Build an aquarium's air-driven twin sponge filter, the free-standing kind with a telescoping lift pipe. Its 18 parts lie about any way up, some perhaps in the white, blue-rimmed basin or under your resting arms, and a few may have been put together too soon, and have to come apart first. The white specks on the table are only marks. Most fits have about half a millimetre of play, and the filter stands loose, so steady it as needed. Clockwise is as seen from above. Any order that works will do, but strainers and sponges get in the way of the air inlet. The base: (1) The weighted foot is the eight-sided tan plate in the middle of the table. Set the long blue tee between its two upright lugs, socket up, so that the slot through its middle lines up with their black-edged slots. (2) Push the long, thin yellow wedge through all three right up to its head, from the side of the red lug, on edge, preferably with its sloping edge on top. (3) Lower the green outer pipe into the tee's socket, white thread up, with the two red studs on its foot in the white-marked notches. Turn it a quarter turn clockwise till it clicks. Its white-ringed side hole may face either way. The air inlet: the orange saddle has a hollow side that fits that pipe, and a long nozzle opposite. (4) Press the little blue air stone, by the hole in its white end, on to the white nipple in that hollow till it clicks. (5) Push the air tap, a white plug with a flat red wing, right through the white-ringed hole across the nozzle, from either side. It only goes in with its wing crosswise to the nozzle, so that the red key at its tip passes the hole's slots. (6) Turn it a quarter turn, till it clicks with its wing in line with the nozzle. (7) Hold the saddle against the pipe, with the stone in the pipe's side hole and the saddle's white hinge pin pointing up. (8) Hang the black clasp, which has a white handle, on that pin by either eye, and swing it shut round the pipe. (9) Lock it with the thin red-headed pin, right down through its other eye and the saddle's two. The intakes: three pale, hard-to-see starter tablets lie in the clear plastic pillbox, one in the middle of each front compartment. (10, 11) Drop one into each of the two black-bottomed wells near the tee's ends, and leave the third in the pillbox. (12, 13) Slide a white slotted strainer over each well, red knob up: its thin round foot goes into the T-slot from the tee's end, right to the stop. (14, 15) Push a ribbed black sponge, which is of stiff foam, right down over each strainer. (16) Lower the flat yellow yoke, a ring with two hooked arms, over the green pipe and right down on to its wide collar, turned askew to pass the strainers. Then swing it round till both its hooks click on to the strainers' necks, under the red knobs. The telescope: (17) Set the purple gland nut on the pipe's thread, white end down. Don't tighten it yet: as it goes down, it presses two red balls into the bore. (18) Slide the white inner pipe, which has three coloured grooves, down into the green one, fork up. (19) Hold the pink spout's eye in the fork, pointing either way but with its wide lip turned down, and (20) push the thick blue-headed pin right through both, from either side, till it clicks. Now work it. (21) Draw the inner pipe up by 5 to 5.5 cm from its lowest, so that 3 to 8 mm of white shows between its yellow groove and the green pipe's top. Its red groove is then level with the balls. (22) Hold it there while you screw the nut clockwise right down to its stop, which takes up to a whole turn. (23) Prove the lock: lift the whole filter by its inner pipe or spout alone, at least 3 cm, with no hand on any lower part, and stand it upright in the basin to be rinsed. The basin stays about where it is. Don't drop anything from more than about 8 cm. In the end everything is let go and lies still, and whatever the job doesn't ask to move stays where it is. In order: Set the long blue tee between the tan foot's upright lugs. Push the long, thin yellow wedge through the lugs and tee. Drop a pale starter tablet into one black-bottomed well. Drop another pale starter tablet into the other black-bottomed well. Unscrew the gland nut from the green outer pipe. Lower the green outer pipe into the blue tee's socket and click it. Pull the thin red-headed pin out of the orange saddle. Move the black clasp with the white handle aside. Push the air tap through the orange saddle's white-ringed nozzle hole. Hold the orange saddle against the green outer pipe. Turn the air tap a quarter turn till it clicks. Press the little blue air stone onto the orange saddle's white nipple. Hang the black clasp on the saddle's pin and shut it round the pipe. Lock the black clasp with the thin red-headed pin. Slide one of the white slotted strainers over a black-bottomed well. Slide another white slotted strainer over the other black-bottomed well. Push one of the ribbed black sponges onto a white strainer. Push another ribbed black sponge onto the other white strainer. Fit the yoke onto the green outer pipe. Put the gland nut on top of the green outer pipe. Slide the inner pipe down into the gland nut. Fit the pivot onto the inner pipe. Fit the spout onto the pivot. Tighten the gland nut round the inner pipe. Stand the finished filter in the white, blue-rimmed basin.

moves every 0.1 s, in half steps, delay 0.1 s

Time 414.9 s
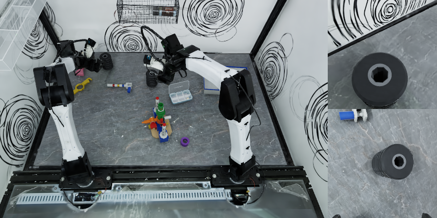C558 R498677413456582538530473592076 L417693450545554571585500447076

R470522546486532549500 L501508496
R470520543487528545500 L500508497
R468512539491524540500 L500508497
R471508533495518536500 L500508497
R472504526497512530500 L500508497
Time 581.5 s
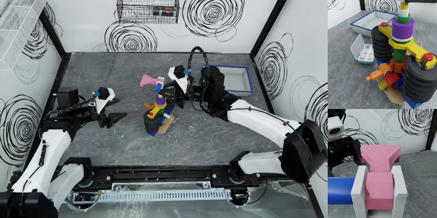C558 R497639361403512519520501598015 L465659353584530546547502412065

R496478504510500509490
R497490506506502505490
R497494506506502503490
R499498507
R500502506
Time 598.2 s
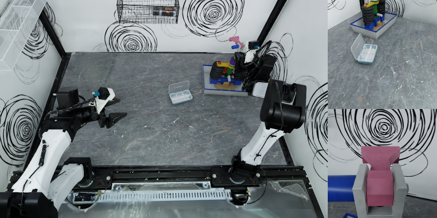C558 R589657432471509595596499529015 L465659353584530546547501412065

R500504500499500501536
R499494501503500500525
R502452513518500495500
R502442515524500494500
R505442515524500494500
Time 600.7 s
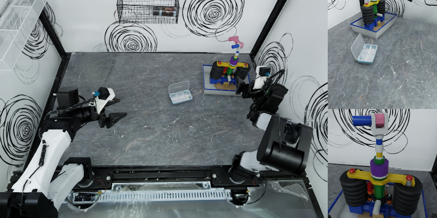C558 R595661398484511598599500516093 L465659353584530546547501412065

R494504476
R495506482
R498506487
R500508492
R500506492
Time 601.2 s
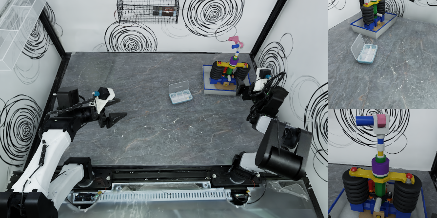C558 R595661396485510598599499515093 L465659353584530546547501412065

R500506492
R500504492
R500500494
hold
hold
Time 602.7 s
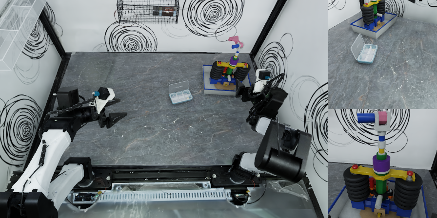C558 R594661395485510598599499515093 L465659353584530546547501412065

hold
hold
hold
hold
hold
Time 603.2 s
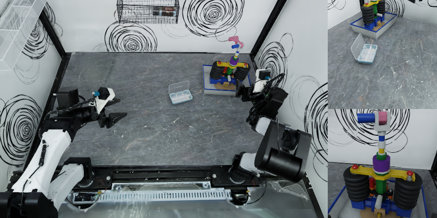C558 R594661395485510598599499515093 L465659353584530546547501412065

done
